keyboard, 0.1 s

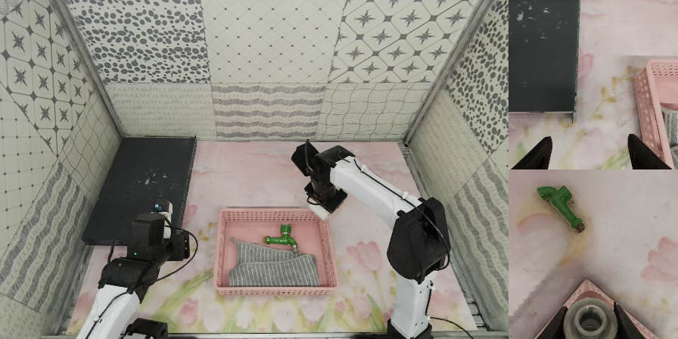R 224 752 485, 29 93 21, 66 -4 -75, 42. L -214 739 364, 6 73 68, 100 -8 0, 70. Camera 886, 0 78 63, 100 -1 0

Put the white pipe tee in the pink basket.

R> a11 s8 i1 l1 x42
